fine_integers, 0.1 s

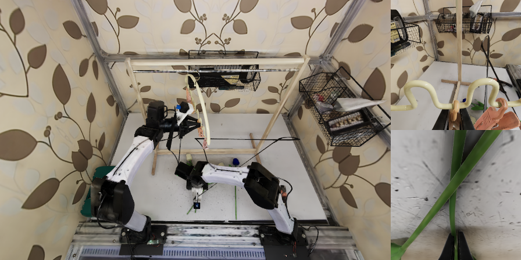R 225 71 14, 24 0 -97, 1 100 1, 4. L 359 68 343, 24 -96 -17, -97 -23 -4, 14. Camera -131 76 900, 63 1 -77, 1 -100 0
22463,7075,1400,161,29031,69,354,35910,6842,34326,15082,-12283,13121,1357

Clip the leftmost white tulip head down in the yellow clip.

22183,6526,1594,118,29113,-298,0,35899,6840,34325,15077,-12284,13115,786
